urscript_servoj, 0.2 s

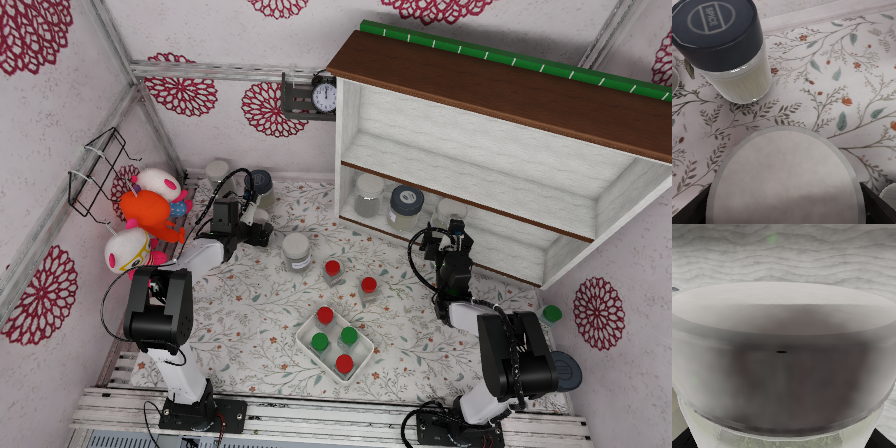R joints 7 97 36 54 12 2, 461 -283 178, 99 -9 -9, -9 -100 0, 80. L joints -2 109 68 -3 10 10, 500 251 96, 71 -21 -67, -29 -96 0, 92. Camera -91 -3 982, 57 2 -82, 5 -100 1
servoj([0.1212, 1.6951, 0.6333, 0.9484, 0.2136, 0.0339]) # right
rq_move(37) # right
servoj([-0.0393, 1.9024, 1.1921, -0.0505, 0.1724, 0.1690]) # left
rq_move(3) # left

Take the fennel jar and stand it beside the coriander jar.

servoj([0.1161, 1.7335, 0.6618, 0.9704, 0.2066, 0.0258]) # right
rq_move(75) # right
servoj([-0.0417, 1.9241, 1.2109, -0.0349, 0.1704, 0.1679]) # left
rq_move(0) # left
